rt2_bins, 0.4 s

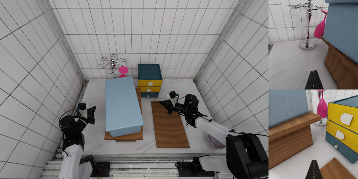R 356 -128 174, 52 82 -26, 83 -55 -8, 0. L 304 313 192, 93 -33 -17, -33 -94 4, 0. Camera -48 58 793, 64 0 -76, 0 -100 0

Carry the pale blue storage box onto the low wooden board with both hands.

0 122 165 154 136 120 184 255 115 119 148 131 119 93 255
